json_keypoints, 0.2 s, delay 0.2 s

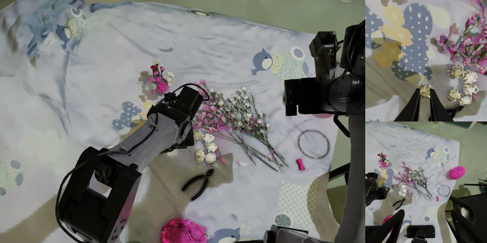R 280 -252 320, 48 -2 -88, -3 -100 0, 92. L 316 31 52, 25 1 -97, 3 -100 0, 18. Camera -27 33 886, 43 -3 -90, -8 -100 0
{"right": {"points": [222.3, -249.6, 425.1, 281.7, -195.9, 319.7, 278.0, -307.8, 320.0]}, "left": {"points": [286.0, 29.9, 168.6, 316.1, 12.1, 52.2, 315.0, 50.3, 52.4]}}

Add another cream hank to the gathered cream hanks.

{"right": {"points": [222.2, -249.6, 425.3, 281.6, -195.8, 319.8, 277.9, -307.7, 320.2]}, "left": {"points": [289.1, 174.2, 175.8, 317.1, 155.9, 59.2, 318.6, 192.2, 59.5]}}
